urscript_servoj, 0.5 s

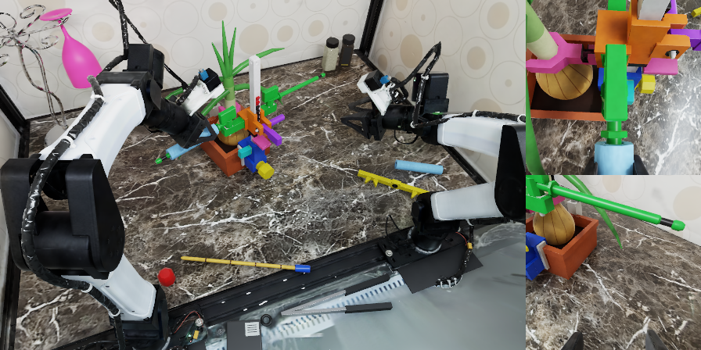R joints -15 61 24 5 -48 -31, 303 -253 154, 74 57 -34, 64 -77 10, 46. L joints -22 87 76 -48 31 40, 313 94 199, 21 -62 -76, -94 -34 2, 24. Camera -237 166 730, 59 -21 -78, -34 -94 0
servoj([-0.2582, 1.0571, 0.4145, 0.0937, -0.8341, -0.5365]) # right
rq_move(131) # right
servoj([-0.3862, 1.5269, 1.3182, -0.8457, 0.5326, 0.7047]) # left
rq_move(192) # left

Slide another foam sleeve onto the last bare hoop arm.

servoj([-0.3153, 0.9962, 0.4491, -0.1549, -0.7709, -0.2927]) # right
rq_move(130) # right
rq_move(255) # left
